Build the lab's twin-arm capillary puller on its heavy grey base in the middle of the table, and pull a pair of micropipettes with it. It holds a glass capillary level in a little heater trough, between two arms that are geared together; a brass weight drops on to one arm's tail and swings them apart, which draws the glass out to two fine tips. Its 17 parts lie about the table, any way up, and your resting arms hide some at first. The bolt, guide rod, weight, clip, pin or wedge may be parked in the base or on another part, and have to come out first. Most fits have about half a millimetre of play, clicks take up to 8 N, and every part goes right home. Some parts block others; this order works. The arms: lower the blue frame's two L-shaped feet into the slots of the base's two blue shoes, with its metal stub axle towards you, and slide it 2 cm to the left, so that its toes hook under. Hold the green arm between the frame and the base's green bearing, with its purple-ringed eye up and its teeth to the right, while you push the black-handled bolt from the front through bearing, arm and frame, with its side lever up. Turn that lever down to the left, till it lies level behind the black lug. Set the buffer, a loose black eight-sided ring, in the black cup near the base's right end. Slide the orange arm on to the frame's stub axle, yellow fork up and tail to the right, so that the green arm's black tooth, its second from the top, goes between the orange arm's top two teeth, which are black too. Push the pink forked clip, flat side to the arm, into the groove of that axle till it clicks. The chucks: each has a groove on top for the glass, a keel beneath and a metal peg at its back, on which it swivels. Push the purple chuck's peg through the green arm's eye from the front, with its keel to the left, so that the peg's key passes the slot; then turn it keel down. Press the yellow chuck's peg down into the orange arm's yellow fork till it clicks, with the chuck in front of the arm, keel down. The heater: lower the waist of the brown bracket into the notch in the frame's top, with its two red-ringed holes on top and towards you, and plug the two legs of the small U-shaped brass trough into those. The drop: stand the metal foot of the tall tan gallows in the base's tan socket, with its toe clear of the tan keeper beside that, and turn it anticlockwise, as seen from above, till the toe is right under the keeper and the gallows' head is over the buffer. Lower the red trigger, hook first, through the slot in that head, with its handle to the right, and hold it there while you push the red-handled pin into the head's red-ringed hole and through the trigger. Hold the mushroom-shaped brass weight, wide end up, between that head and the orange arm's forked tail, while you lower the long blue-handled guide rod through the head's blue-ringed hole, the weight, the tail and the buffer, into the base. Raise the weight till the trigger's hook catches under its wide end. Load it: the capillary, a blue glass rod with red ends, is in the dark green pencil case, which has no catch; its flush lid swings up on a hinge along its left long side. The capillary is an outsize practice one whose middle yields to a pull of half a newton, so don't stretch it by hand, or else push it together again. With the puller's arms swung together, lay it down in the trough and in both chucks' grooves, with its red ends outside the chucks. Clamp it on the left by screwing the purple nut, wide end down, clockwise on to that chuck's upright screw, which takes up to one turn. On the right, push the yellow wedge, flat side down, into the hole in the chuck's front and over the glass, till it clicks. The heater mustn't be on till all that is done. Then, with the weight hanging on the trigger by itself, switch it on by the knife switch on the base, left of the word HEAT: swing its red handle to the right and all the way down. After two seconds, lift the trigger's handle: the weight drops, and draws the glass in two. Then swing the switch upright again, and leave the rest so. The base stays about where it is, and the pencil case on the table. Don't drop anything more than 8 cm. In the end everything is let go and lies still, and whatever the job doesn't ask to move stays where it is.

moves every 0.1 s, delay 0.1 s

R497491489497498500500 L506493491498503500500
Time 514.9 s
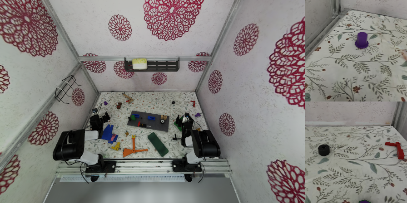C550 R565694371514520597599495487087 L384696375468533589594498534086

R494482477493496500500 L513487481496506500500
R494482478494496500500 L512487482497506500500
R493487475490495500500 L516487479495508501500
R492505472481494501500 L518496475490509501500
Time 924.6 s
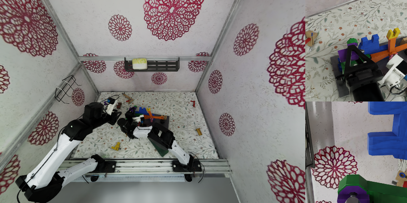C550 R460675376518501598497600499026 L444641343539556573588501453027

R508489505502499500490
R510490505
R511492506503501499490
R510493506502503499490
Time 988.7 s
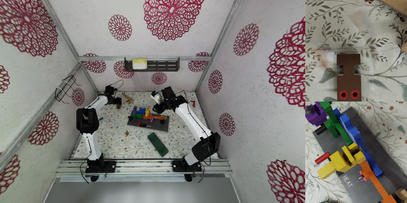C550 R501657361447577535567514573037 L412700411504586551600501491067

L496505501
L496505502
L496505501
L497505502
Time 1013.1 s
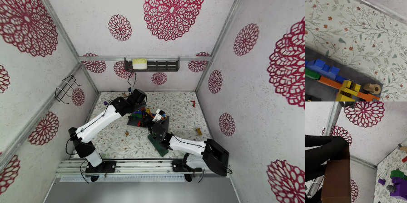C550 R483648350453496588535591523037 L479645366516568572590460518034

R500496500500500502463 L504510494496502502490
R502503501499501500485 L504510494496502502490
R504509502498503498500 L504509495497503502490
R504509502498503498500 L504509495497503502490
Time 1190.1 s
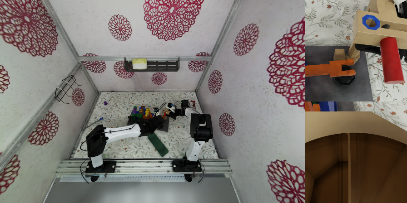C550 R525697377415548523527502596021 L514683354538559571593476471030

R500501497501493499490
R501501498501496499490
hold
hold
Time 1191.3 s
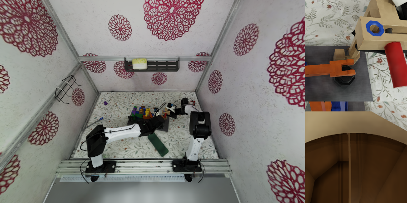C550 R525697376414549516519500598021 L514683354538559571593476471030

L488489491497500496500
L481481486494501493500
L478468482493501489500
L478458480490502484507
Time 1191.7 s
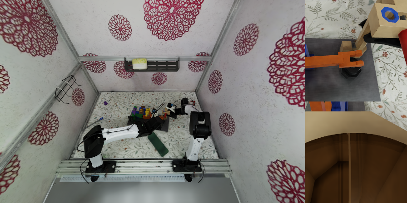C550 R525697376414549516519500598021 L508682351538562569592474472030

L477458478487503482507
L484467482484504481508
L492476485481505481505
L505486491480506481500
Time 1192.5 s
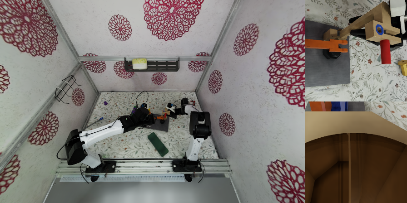C550 R525697376414549516519500598021 L502670348559563551579441482040

L527492505492505488500
L521489503495504490500
L519486503497503491500
L518485504498503491500
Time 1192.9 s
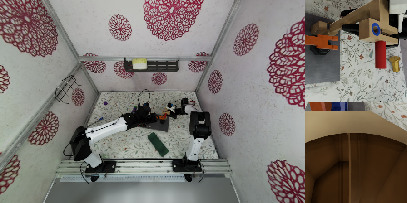C550 R525697376414549516519500598021 L507672349564564543575435486040

L518486506498502491500
L518488507498502492500
L518489507498502492500
L517488506499502492500
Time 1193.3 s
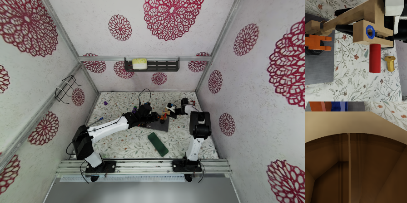C550 R525697376414549516519500598021 L509672351566563541573433487040

L514487505500502493500
L512486503500502493500
L511485503501502494500
L510486502501502494500
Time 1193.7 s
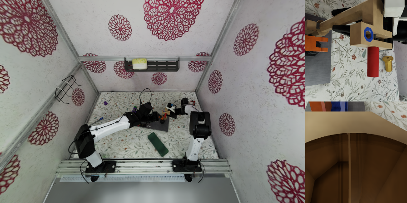C550 R525697376414549516519500598021 L511673351567563540572432487040

L510486503501501494500
L509486503501501495500
L509487503501501495500
L509487502501501495500
L509487502501501495500
L509488502501501495500
L509488502501501495500
L509488502501502495500
L509488502501502495500
L509488502501502495500
L509488502501501495500
L509488502501501495500
L508489502501501496500
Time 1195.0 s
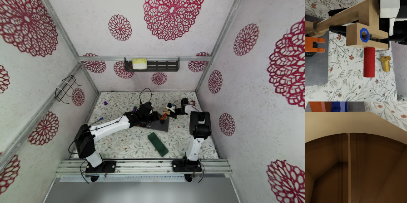C550 R525697376414549516519500598021 L512672352568562540571430487041

L507490502500501496500
L507491502500501496500
L506492501500501497500
L506492501500501497500
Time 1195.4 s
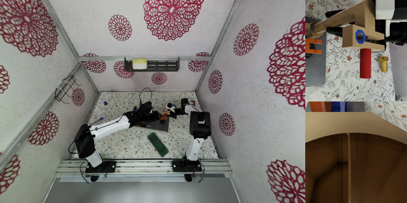C550 R525697376414549516519500598021 L512671352568561540570430487041

L506492501500501497500
L506493501500501497500
L505493501
L505494501
L505494501
L505494501
L505494501
L505494501
L505494501
L504494501
L503496501
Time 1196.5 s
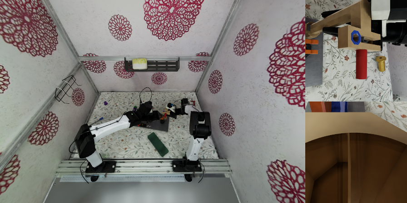C550 R525697376414549516519500598021 L513670352570560539569429486041

L502498500
L501499500
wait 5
L509505504500500500494
L518511509500500500494
L523515511
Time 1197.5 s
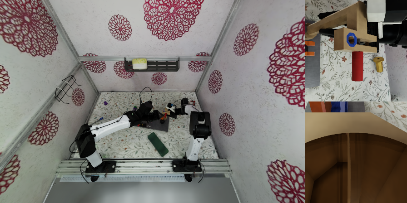C550 R525697376414549516519500598021 L514670353570559539568428486037

L522516510
L514509504
L513504504
L513502503
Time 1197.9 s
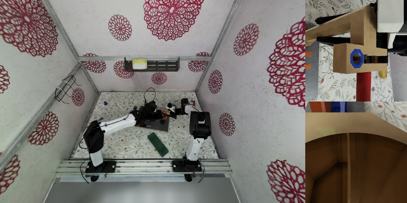C550 R525697376414549516519500598021 L520676357570560539569428488035

L513504503
L511507502
L509507501
L510505501
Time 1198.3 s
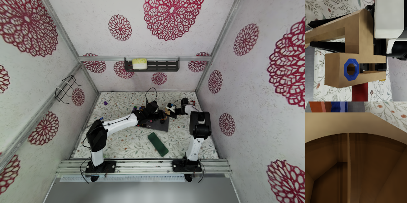C550 R525697376414549516519500598021 L522677358570560539568428487035

L508502500
L508503500
L508504500
L508505501
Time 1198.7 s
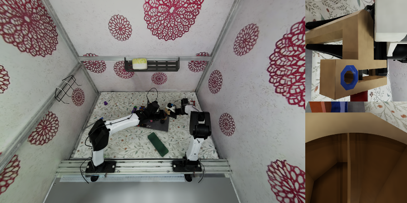C550 R525697376414549516519500598021 L524678359571559539568428487035

L506504500
L503503499
L502501498
L502500498
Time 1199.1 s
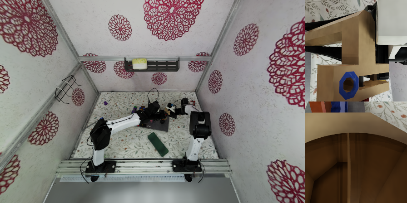C550 R525697376414549516519500598021 L526679360571559538568428487035

L502501498
L502501498
L502501498
L502501498
L502501498
L502501498
L501500500
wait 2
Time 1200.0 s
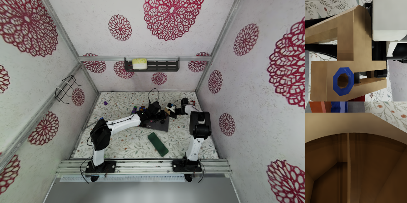C550 R525697376414549516519500598021 L526679359571559539568428486035

L499502501
L499502501
L499502500
L499502500
L499502500
L499502500
L499502500
L499502500
L499502500
L499502500
L500502500
L500502500
L500502499499501501466
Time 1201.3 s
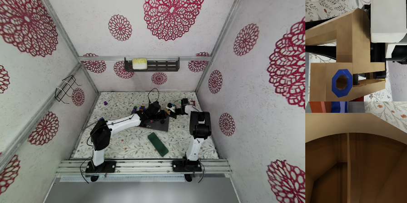C550 R525697376414549516519500598021 L526679359571559539568428486035

L500501500499501501466
L500501499500501501486
L500501498500501501488
L500501498500501501488
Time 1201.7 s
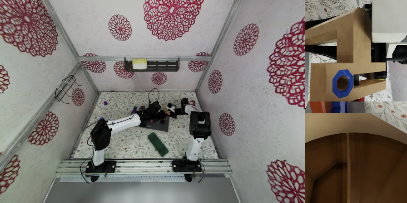C550 R525697376414549516519500598021 L526679359571559539568428486013

L499501499500501501488
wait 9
L499501496
L498501493
L498501492
L496501490
L496501487
L495501486
L495501484
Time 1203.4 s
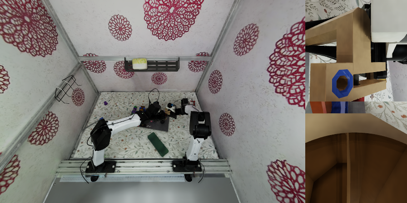C550 R525697376414548516518500598021 L526679359570559540568428485013

L494501482
L493501481
L500500500500500500490
hold
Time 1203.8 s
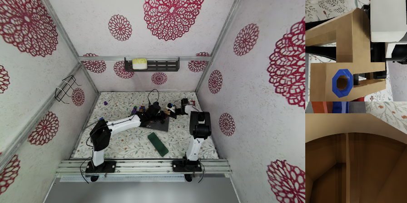C550 R525697376414548516518499598021 L526679359571557541568428485013

hold
hold
hold
hold
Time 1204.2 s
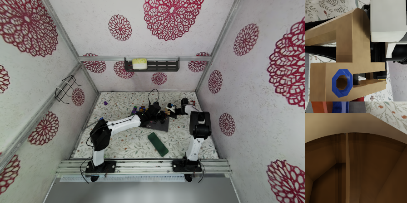C550 R525697376414548516518499598021 L526679359570558541568428485013

L500500500
hold
hold
hold
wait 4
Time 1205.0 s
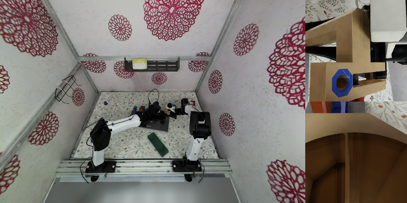C550 R525697376414548516518500598021 L526679359570558541568428485013

L500501497500500500508
L501502494499501500500
L502504492498502501500
L502505489498503501500
L502505489498503501500
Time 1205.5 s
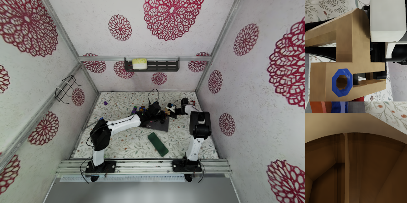C550 R525697376414549516519501598021 L526679359570558541568428485014

L501506489498503501500
L502506489498503501500
L502506489499504501500
L503505489499503501500
L504504489500502500500
L504502490
L504500490500500499500
L503500491499500500500
L502500492497499500500
L501502492496501501500
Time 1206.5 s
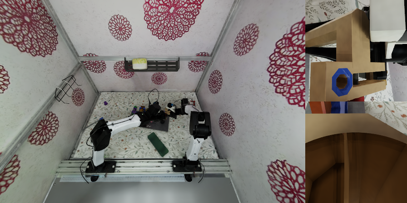C550 R525697376414549516519501598021 L526679359570558542568428485014

L499505492495501501500
L499507491495503502500
L499510491495504502500
L500511490496505502500
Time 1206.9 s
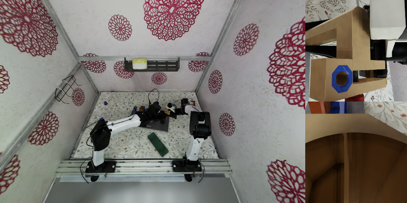C550 R525697376414549516519501598021 L526679359570559541569429485014

L501511490497505501500
L502510490499504500500
L504508489500503500500
L505506490500502499500
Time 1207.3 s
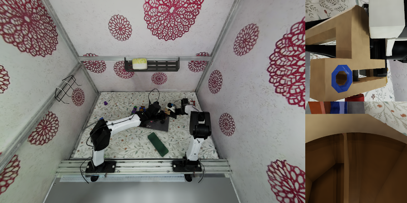C550 R525697376414549516519501598021 L526679359570559540568429484014

L505503490501501498500
L505501491500499498500
L505499492
L503500493498499499500
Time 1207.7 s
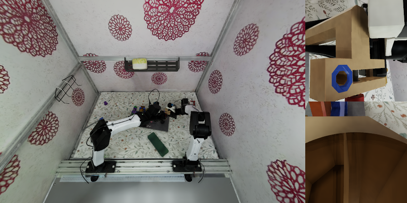C550 R525697376414548516519501598021 L526679359570558541568429484014

L501501494496499499500
L501503494496500500500
L500505493496501500500
L501505493497502500500
L501505493497502500500
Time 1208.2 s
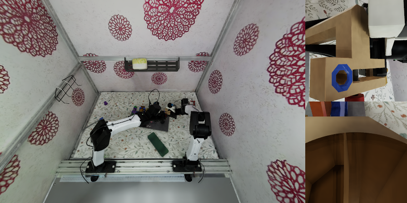C550 R525697376414548516519501598021 L526679358570558541568429484014

L501505493497502500500
L501505493497502500500
L501505493497502500500
L501505493497502500500
L501505493497502500500
L501505493
L501505493
L501505494
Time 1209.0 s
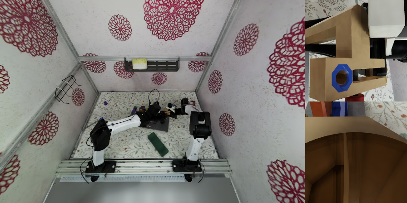C550 R525697376414548516519500598021 L527679358570558540568429484014

L501505494
L501505494
L501505494
L501504494
L501505494
L501504495
L500504495
L500504495
L500504495
L500504495
L500504495
L500503496
L500502498499500500500
L500501499
L500500500500500500500
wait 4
L499500498
L499500495
L498500492
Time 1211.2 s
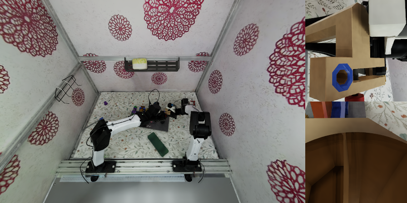C550 R526697376414548516519500598021 L527679358571558540567428484014

L498500490
L497500487
L497500486
L497500486
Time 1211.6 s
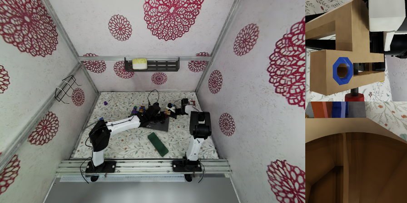C550 R525697376414548516518500598021 L526679356572557539567427484014

L497499489
L497498492
L496497493501497501500
L495491499503495499500
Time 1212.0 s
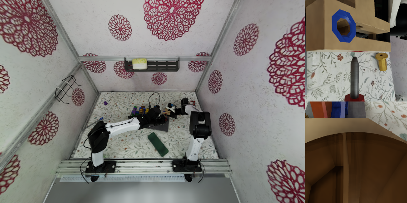C550 R526697376414548516519500598021 L527683349572561534568429484014

L494482509505493497500
L494475516507492495500
L495470520508492494500
L496468520509492494500
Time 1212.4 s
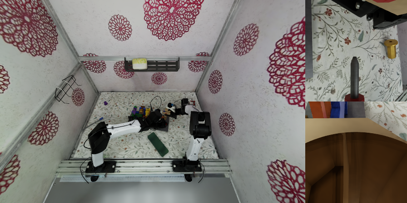C550 R526697376414548516519501598021 L526687344570565530570431485014

L497468521509492494500
L497469521509492494500
L497469521509492494500
L497469521509492494500
L497469521509492494500
L497469521509492494500
L497471520508493494500
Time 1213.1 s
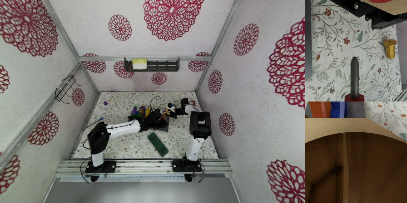C550 R526697376414548516519501598021 L526685344571563531569430484014

L498478518507493495500
L498487515505495497500
L499494512503496499500
L499496510502496500500
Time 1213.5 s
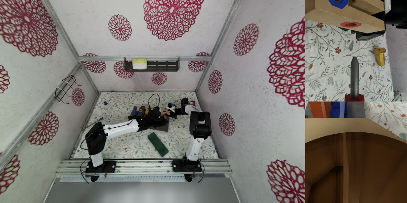C550 R526697376414548516519501598020 L526680346572559535567428484014

L498496510502496500500
L499496510502497500500
L499496509502497500500
L499496509502497500500
L499496509502497500500
L499496509502497500500
L499496509502497500500
L499496509502497500500
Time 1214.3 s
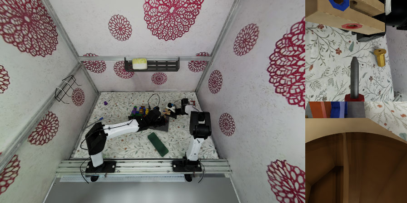C550 R526697376414548516519501598021 L526680347572559536567428484014

L499497507
L500500504
L500502502
L500502501
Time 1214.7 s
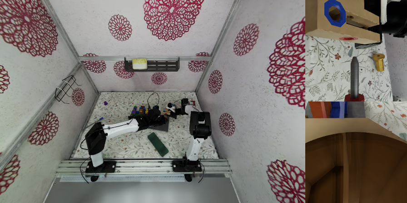C550 R526697376414548516519501598021 L526679349572558538567428484014

L500503501
L500503501
R500499500500500500514 L500503500
R500500500500500500511 L500503500
R500500500500500500509 L500503501
R498497499 L500503500
